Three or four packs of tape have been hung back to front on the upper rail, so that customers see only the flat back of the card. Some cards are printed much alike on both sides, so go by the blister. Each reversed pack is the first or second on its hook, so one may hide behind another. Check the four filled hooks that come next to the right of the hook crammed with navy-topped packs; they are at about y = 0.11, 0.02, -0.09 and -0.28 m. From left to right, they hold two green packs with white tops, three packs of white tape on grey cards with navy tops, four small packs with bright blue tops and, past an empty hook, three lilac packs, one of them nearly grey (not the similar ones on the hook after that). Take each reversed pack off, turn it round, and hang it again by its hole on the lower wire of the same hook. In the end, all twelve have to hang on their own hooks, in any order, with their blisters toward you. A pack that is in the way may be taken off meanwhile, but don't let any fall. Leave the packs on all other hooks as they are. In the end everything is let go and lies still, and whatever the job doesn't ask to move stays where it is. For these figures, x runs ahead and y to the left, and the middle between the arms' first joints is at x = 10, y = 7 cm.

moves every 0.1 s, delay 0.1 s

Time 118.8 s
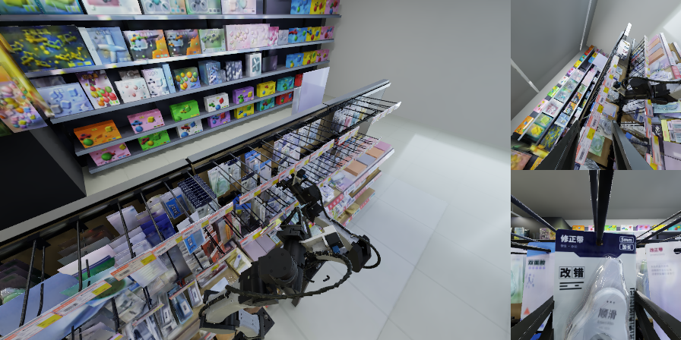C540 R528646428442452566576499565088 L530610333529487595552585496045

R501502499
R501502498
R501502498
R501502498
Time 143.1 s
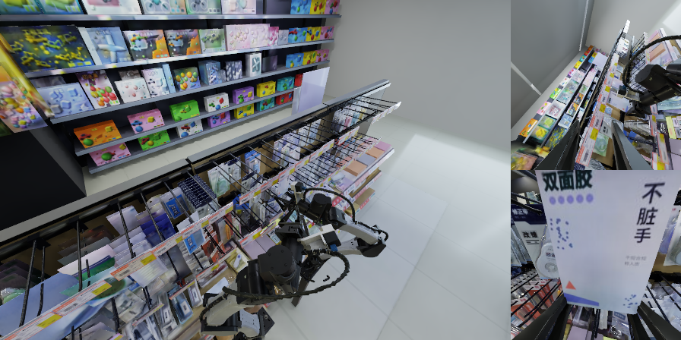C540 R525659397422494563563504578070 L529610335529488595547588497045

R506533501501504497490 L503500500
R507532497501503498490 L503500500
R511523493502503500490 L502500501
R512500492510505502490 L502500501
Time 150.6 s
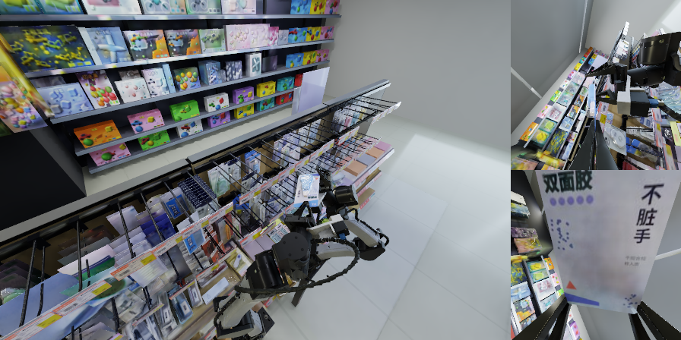C540 R540600369440420498577443470070 L536608341531488594545589497002

R502499502 L502503501
R502499502 L502503501499500502505
R502499502 L502503501
R503499502500501502524 L502503501
R502499502500501502524 L502504500
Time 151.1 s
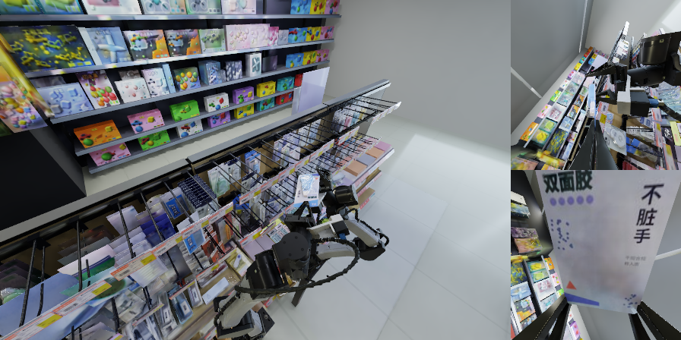C540 R540600369440420498577443470084 L536608341531488594545589497001

R502499501500501502516 L502503500
L501502500
hold
hold
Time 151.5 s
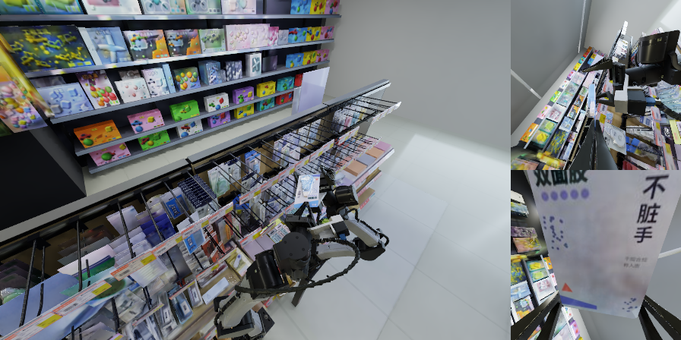C540 R540600370441419499577444470092 L536608341531489594544590496001

R505508500
R510516500
R514523499
R517523496
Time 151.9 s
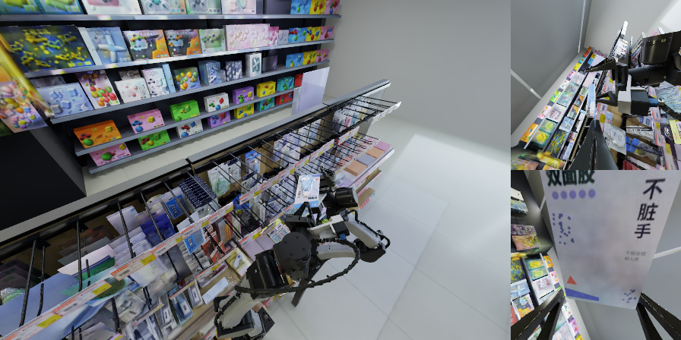C540 R542604371441419501576444468092 L536609341531489594544590496002

R510519487507492498500 L498501501493502478500
R502516480512488497500 L496500502486504456500
R495515475516484494500 L494500502480507438500
R492516469518480493500 L493498502478508428500
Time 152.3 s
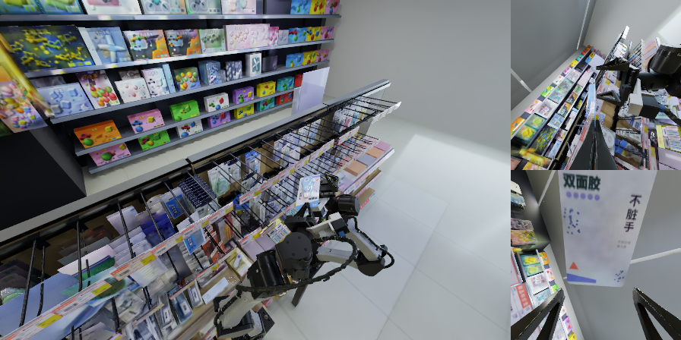C540 R546608369442419494577447464092 L537610341531490595566574486002

R491517469519481492500 L493498502477509424500
R489519472519481491500 L494499501476510421500
R490520473519483491500 L495498502476510420500
R490521475518484491500 L496498502475510419500
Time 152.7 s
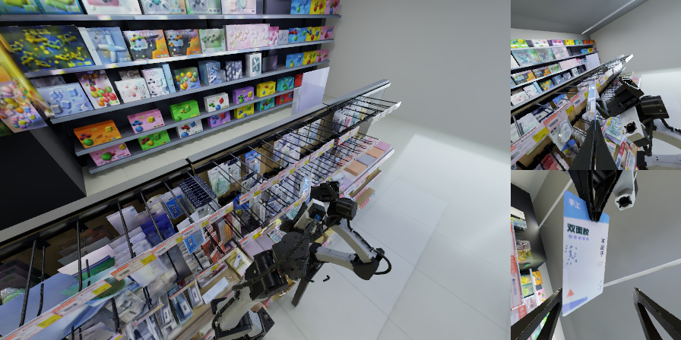C540 R545611361442424471580452465092 L535611342530490595595507471002

R491517482513488492500 L496497502476511419500
R493514489507492493500 L496497502476511419500
R494510496503495494500 L497498501476511419500
R493509500500497494500 L497497500475511419500
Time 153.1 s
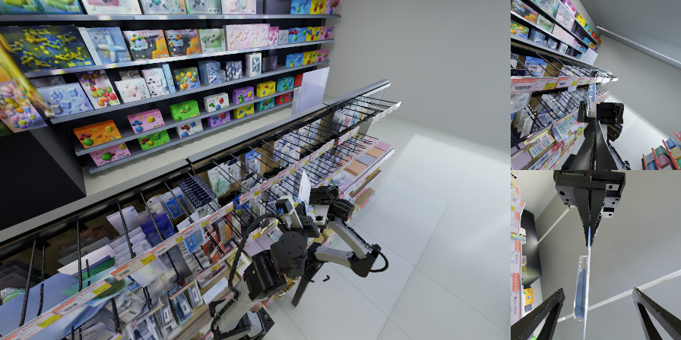C540 R545613355443430456582455466092 L533611343530489595568433471002

R492508504498498494500 L499497500475511419500
R490507507497499493500 L500497500475511419500
R489505507497499493500 L500497500475511420500
R488503507497499494500 L500497500475511420500
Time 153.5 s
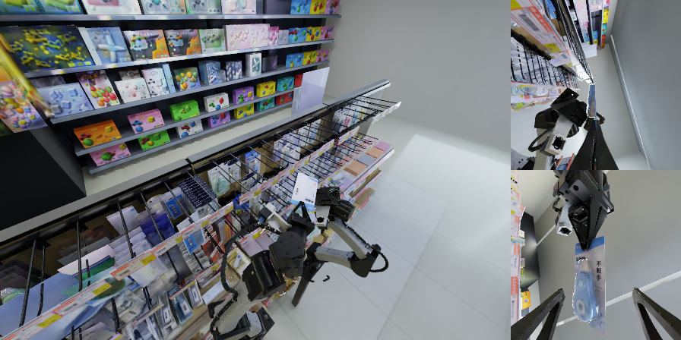C540 R545613354444431455583455466092 L533611343530489595497401489002

R487500508497499494500 L500497500482508442500
R485498508497499494500 L499497500489505464500
R485497509497500494500 L499497500495502482500
R484498510497500494500 L499497500498501491500
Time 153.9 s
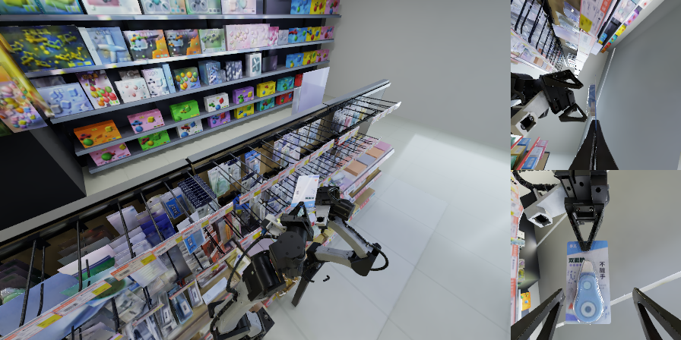C540 R545612354444431454583455467092 L533610343531489595451413506002

R484498510497501494500 L499497500499500496500
R484498510497501494500 L499497500
R485499509497501494500 L499498500
R486499509496501495500
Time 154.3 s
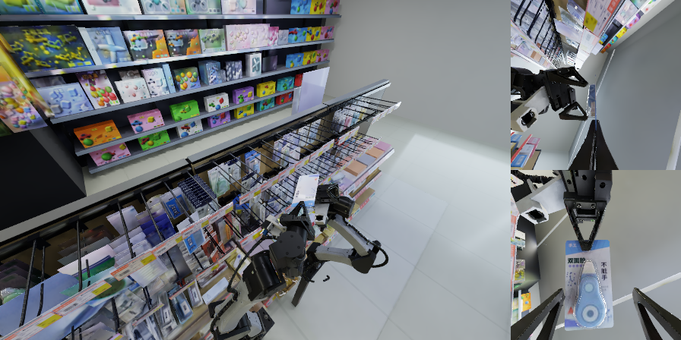C540 R543610354443431454582454466092 L533610343531489595449414506002

R487501509496501495500
R488502509496501495500 L498499500
R489502510496501495500
R490501509497500496500 L498499500
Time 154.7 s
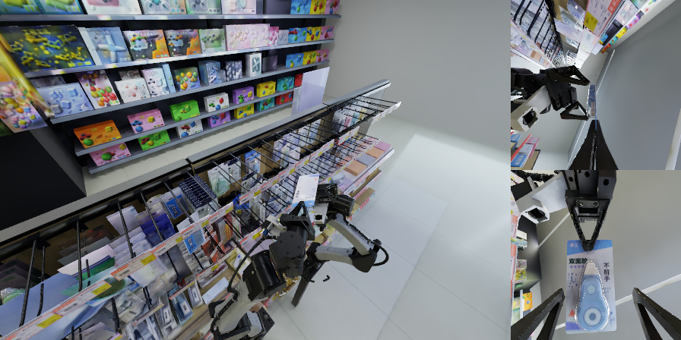C540 R542610355442432455582453466092 L533610343531489595448415506002

R491501508497500496500
R492501508497500496500
R493502506497500497500
R493502506497500497500
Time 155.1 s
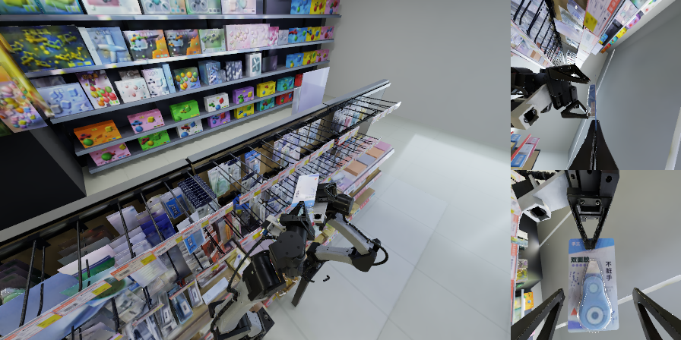C540 R542610355442432455582453466092 L533610343530488595448415506002

R493502506497500497500
R493502506497500497500
R493502506497500497500
R493502506497500497500
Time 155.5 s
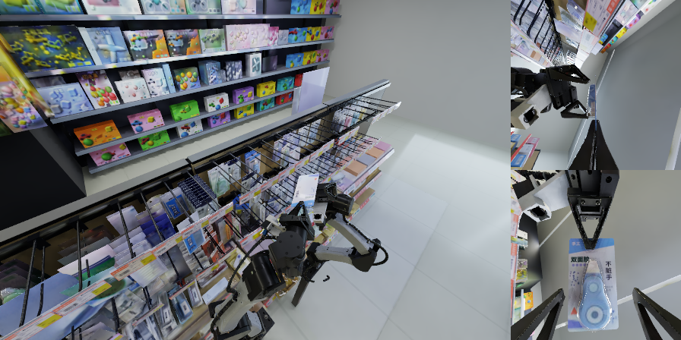C540 R542610355442432455582453466092 L533610343531489595449414506002

R493502507497500496500
R493502507497500496500
R493502507497500496500
R493502506497500497500
